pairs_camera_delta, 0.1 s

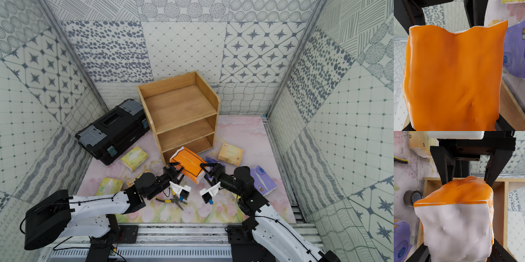R 32 174 728, -82 -30 49, -15 -72 -68, 62. L -57 164 742, 75 -44 49, -7 68 73, 63. Camera 881, 0 -63 -78

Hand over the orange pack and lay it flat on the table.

R: position x=+0 y=+1 z=+0 rotation rx=+0.3 ry=-0.2 rz=-0.4 grip=+29 | L: position x=+1 y=-2 z=-3 rotation rx=+0.0 ry=+0.2 rz=-0.7 grip=-41
